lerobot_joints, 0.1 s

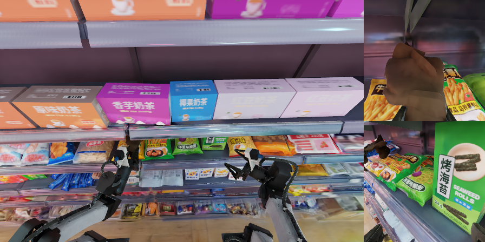R joints -24 58 25 21 -70 -11, 290 -265 129, 68 73 -7, 73 -68 -2, 93. L joints -24 73 18 62 -11 1, 352 188 135, 97 -22 12, -23 -97 1, 37. Camera -42 -26 731, 69 -3 -73, -4 -100 0
{"right_j1.pos": -23.8, "right_j2.pos": 58.3, "right_j3.pos": 24.8, "right_j4.pos": 20.8, "right_j5.pos": -70.2, "right_j6.pos": -10.9, "right_grip.pos": 100, "left_j1.pos": -24.3, "left_j2.pos": 73.4, "left_j3.pos": 18.3, "left_j4.pos": 62.0, "left_j5.pos": -11.0, "left_j6.pos": 0.9, "left_grip.pos": 40}

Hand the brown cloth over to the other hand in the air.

{"right_j1.pos": -23.8, "right_j2.pos": 58.3, "right_j3.pos": 24.8, "right_j4.pos": 20.8, "right_j5.pos": -70.2, "right_j6.pos": -10.9, "right_grip.pos": 100, "left_j1.pos": -31.3, "left_j2.pos": 84.7, "left_j3.pos": 20.3, "left_j4.pos": 72.7, "left_j5.pos": -19.3, "left_j6.pos": 3.2, "left_grip.pos": 35}
